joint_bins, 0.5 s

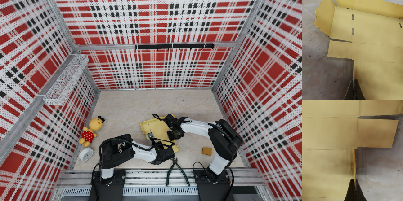R joints 40 100 57 -42 2 24, 239 -109 29, 10 3 -99, 28 -96 -1, 1. L joints -76 108 52 -22 -48 -91, 202 25 27, 75 7 -66, 26 -94 20, 1. Camera -123 35 884, 64 1 -77, 0 -100 -2

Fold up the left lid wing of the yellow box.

138 136 138 118 141 136 0 129 127 127 129 128 130 0
